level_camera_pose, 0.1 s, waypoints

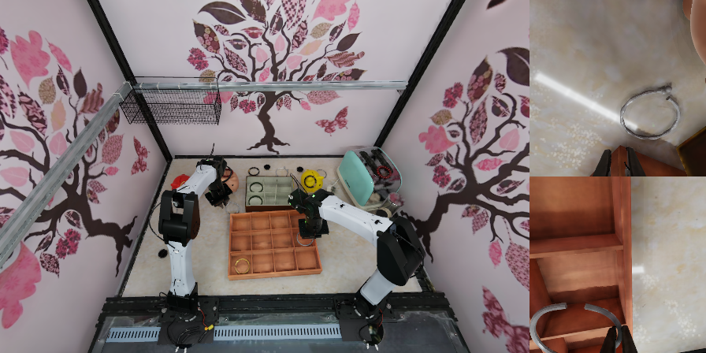R 191 795 355, 14 99 1, 99 -14 2, 6. L -185 823 516, 7 100 -2, 80 -4 60, 13. Camera 883, 0 77 64, 100 0 0
R548699339514599501599486502006 L454706379507600498580496560013

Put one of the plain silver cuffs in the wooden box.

R547699341515599505599485503000 L457710377507599491572501569012
